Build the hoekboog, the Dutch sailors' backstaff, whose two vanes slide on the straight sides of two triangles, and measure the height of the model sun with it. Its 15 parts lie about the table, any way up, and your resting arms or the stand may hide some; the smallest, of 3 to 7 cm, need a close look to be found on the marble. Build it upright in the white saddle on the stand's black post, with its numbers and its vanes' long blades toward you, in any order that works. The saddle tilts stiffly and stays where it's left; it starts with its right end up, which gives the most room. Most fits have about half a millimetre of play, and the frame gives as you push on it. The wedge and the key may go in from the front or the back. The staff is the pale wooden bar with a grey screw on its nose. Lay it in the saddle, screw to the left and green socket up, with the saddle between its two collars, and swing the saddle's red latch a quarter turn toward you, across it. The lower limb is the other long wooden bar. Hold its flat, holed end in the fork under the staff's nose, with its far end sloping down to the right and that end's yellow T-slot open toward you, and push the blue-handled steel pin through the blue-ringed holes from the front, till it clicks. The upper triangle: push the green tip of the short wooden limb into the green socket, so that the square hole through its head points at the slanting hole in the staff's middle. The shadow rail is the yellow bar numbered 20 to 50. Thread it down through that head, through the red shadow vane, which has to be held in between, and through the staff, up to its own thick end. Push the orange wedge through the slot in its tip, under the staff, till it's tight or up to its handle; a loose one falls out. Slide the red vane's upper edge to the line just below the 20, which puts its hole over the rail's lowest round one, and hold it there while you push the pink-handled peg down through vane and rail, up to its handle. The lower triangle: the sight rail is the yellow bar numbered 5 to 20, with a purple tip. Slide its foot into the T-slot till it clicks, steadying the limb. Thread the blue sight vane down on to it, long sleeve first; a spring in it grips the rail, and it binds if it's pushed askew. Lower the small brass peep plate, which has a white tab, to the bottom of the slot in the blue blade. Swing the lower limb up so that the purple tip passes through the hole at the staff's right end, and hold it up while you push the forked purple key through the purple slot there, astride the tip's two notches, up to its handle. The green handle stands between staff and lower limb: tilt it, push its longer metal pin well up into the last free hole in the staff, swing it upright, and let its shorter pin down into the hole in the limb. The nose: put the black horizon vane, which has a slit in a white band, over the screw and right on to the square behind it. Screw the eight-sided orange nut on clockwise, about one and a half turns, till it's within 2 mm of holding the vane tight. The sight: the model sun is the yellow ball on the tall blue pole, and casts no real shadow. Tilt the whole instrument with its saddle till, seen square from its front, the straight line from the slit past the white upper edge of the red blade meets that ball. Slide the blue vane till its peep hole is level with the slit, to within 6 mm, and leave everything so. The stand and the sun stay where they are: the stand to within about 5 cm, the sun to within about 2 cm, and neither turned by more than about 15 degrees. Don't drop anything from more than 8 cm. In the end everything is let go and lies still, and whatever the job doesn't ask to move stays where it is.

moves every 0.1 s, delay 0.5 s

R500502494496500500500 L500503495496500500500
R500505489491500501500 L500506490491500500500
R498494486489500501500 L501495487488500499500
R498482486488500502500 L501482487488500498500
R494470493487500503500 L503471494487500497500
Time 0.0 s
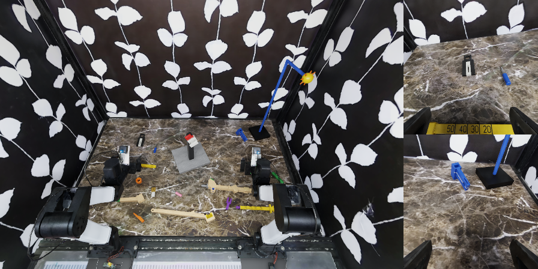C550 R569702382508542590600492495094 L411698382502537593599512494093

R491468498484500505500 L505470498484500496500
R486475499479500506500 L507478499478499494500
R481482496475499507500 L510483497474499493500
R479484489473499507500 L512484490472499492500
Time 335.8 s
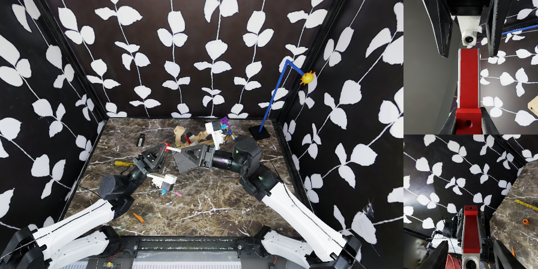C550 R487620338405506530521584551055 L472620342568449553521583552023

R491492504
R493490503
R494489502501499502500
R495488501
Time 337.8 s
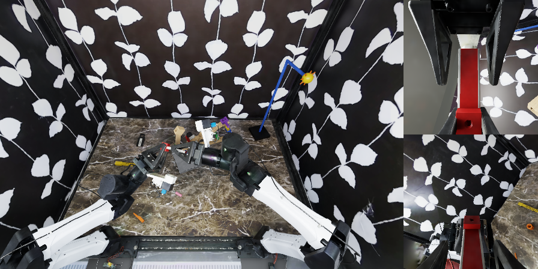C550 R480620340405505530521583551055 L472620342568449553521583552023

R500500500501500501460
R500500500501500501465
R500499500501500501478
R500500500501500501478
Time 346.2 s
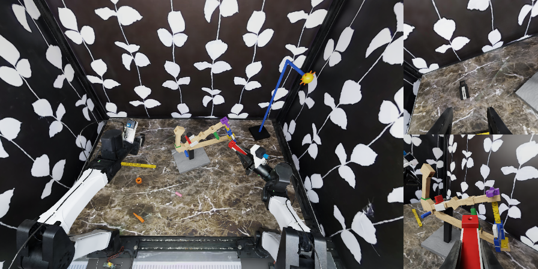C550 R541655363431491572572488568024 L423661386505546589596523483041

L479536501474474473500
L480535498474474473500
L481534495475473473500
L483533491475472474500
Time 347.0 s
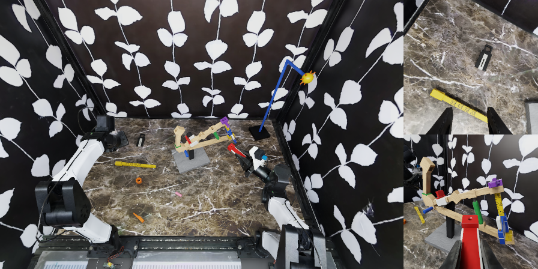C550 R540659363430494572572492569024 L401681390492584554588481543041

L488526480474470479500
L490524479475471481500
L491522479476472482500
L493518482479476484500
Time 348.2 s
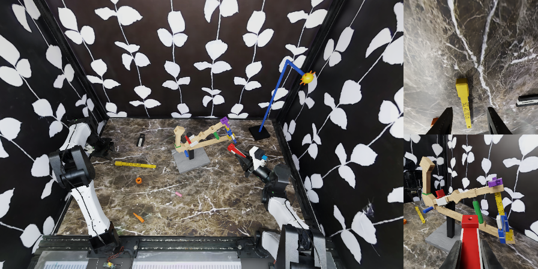C550 R540659363430494572572492569024 L382706385521598503513494599041

L504500492495501497500
L503501493496501498500
L502502495497501498500
L501501497
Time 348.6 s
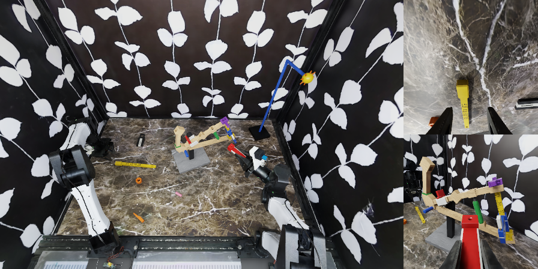C550 R540659363430494572572492569024 L382706385522597502510496599041

hold
hold
hold
hold
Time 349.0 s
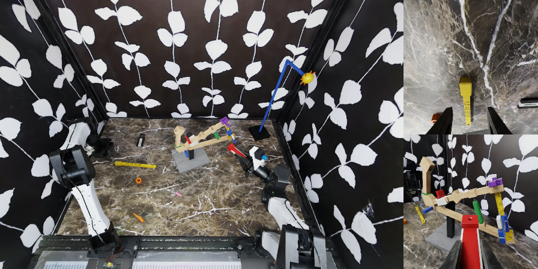C550 R540659363430494572572492569024 L383706384524597499510499600041

hold
L500506505503499501500
L500513509504498501500
L504521507504498501500
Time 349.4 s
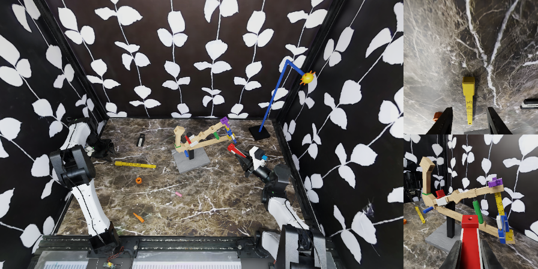C550 R540659363430494572572492569024 L383706383525597497510500600041

L507524505504499501500
L508523503503499501500
L507516504504498502500
L507510505504499502500
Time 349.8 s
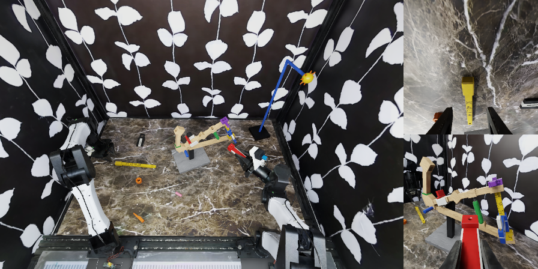C550 R540659363430494572572492569024 L383707383525597498510499599041

L508507504503499501500
L508503504503499501500
L508502503
L509503500501499501500
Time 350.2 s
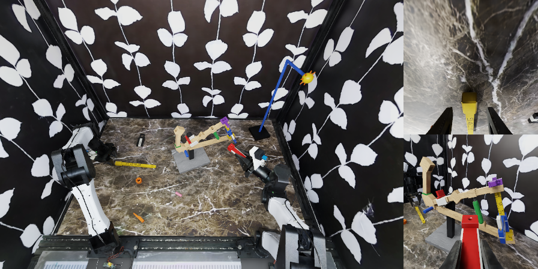C550 R540659363430494572572492569024 L384715382526597498510500600041

L509502499500500501500
L509501498
L508500499
L507499499
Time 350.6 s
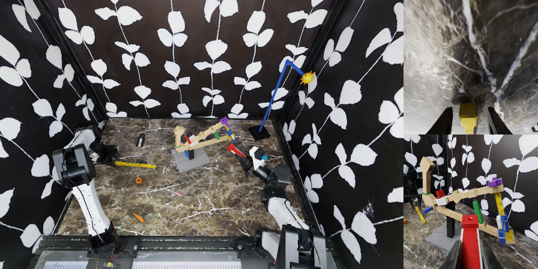C550 R540659363430494572572492569024 L384719382526597499510499600041

L506499499
L506499499
L506499499
L506499499
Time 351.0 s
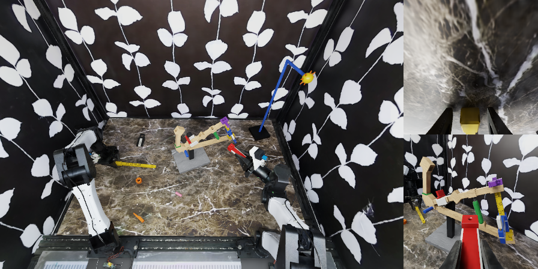C550 R540659363430494572572492569024 L385720382526597498510499600041

L505499499
L502499500
hold
hold
hold
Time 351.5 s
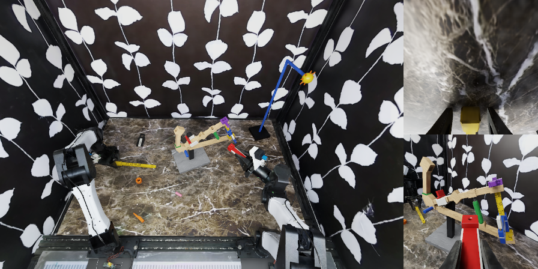C550 R540659363430494572572492569024 L386720382525597499510499600041

L499499500500500499460
L499499500500500499460
L499499501500500500482
L499499500500500500482
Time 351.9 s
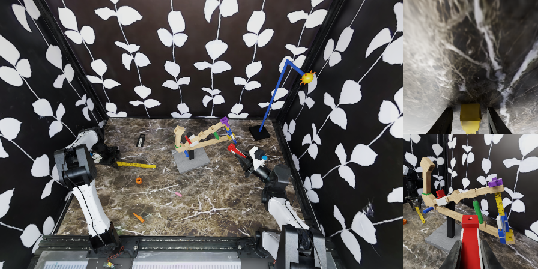C550 R540659363430494572572492569024 L387720382525597498509499600041

L499499500500500500482
hold
hold
hold
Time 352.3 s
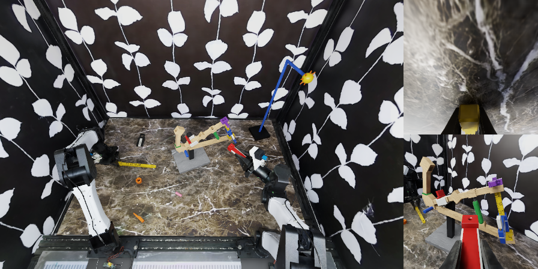C550 R540659363430494572572492569024 L387720381525597498509499600019

hold
R498498506494504506490 L500496498499500499490
R496497513487508512490 L502492495497500499490
R485486518481511519490 L501482494
R475474522478513525490 L500473495498500501490
R465457519479513528490 L498461500501501507490
R462449515480515530490 L498450504504502512490
R464456514482516528490 L501435509510502519490
R468464515484518526490 L505426511514503524490
R475485523485521520490 L509420509517503527490
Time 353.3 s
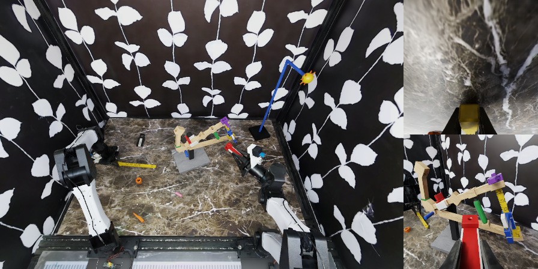C550 R536658365433496574574508567023 L388718380526597496509502600019

R477500529486522516490 L510418508519502528490
R479512529487522511490 L509417504522500527490
R478513524490521509490 L509416501523499526490
R478507516494518508490 L510416500526499524490
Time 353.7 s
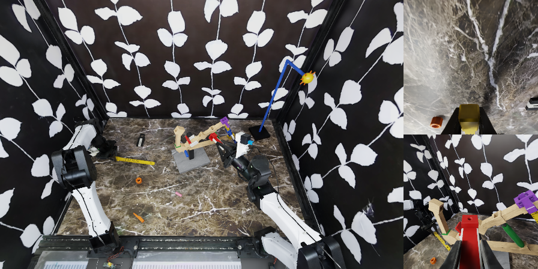C550 R518643366438491578570538560023 L388704382515599501512497599019

R478502511496516508490 L511416500528500523490
R481497506499511507490 L515418501530502521490
R483494504501506506490 L518419504532504519490
R491489504502504505490 L520420501534505517490
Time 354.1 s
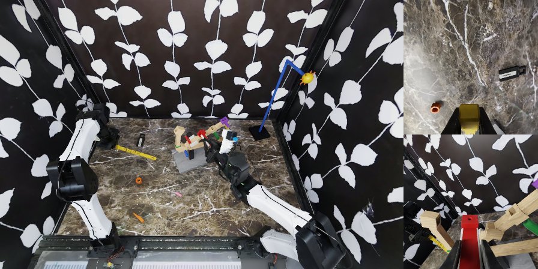C550 R506647371451499587573554542023 L395679384492598520521482596019

R495486504503503505490 L521420498534505516490
R497484504504502505490 L520421491534504514490
R497486503503502504490 L519421488534503512490
R496487503503501504490 L516425483534502509490
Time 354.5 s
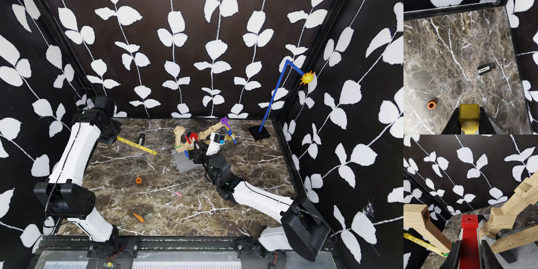C550 R497654373460506591576558529023 L403655381476586544533464588019

R496487503503501503490 L514428480533501507490
R496489502503501503490 L513435477531501504490
R498493501 L514439475530501502490
R499497501 L514449476528501499490
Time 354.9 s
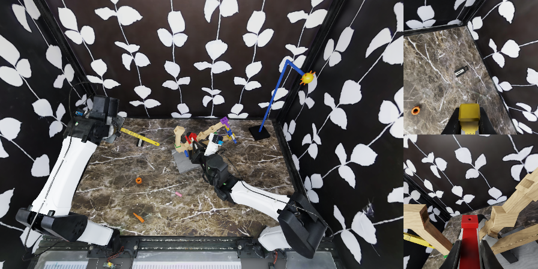C550 R497654373462506592576559527023 L413633377472566570546445570019

L514456476526501497490
L515470484521501496490
L516480491516500496490
L515490500511499497490
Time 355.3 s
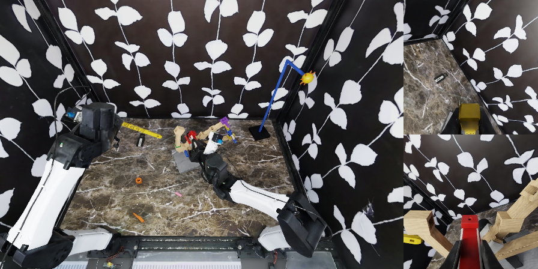C550 R496651374463503593574561528023 L420615367475542587554431548019

L514497505507499499490
L508496506505498498490
L504492505505498498490
L502490505506498497490
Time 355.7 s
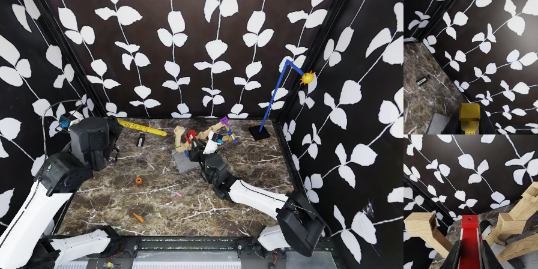C550 R495651374463502593574561528023 L427606358483525595556423530019

L502489504506498497490
L502490504506498497490
L501491504505498497490
L502492504504499498490
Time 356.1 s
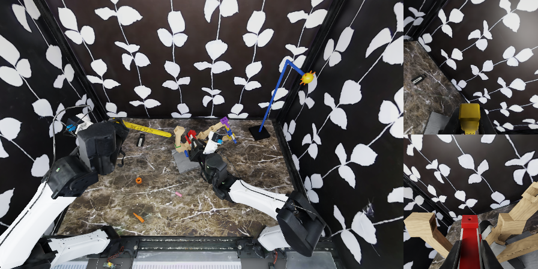C550 R495651374463502593574561528023 L430608358484523596557423528019

L502494503503499499490
L501496502
L501498501
hold
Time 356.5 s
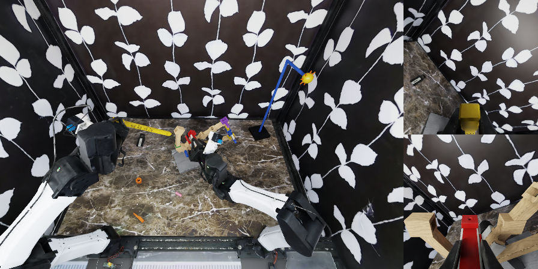C550 R495651374463502593574561528024 L430607358483521596556422527019

hold
hold
hold
L502500500
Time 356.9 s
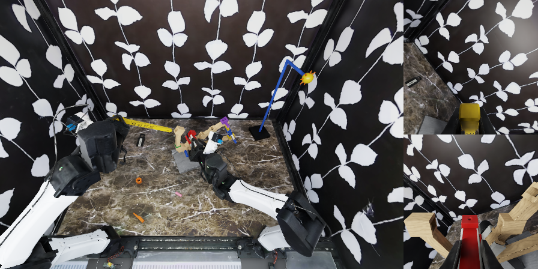C550 R495651374463502593574561528024 L431605359482518597555420525019

L503499500501500501490
L505499500
L506498499502499502490
L505497499
L504498500501499502490
L503498500501499502490
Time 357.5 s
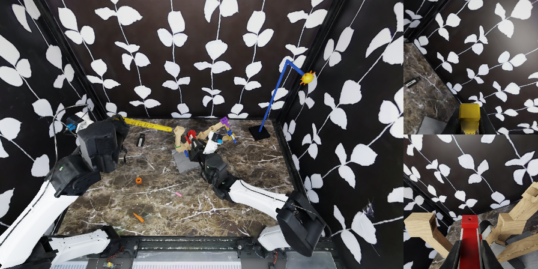C550 R495651374463502593574561528024 L431605359482518597555420525019

L502498500
L501498500
hold
hold
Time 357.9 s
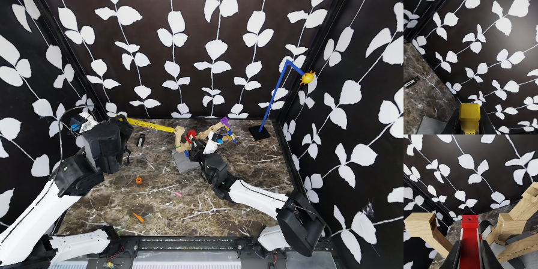C550 R495651374463502593574561528024 L434605359483517597557421524020

hold
L501501501
L502502501
L503503502
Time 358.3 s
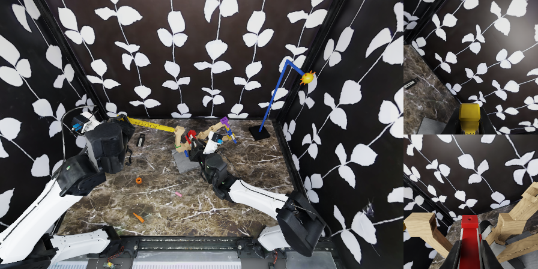C550 R495651374463502593574561528024 L434605359482516597558422523020

L504503502
L504503502
L504503501
L504503501
L503502501
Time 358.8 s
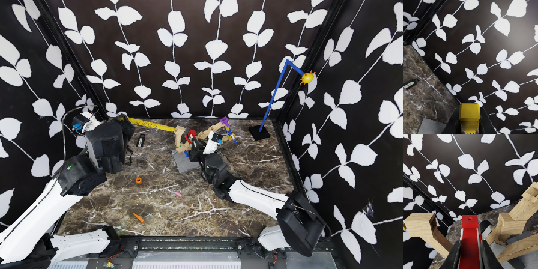C550 R495651374463502593574561528024 L435605359482516597558422524020

L503503502
L504503502
L504504502
L504504502
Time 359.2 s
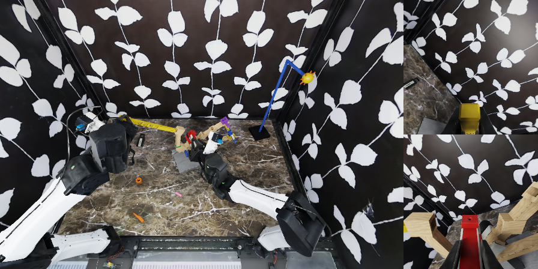C550 R495651374463502593574561528024 L436606360482516597558422524020

L504504502
L504504502
L503503501
L501502500
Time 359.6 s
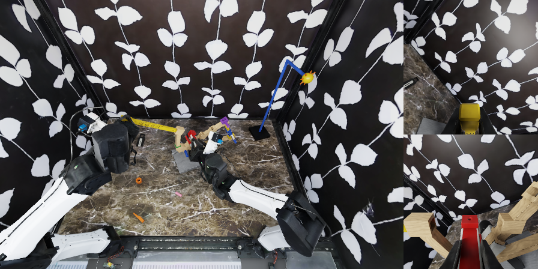C550 R495651374463502593574561528024 L437607360482515597558422523020

hold
hold
hold
hold
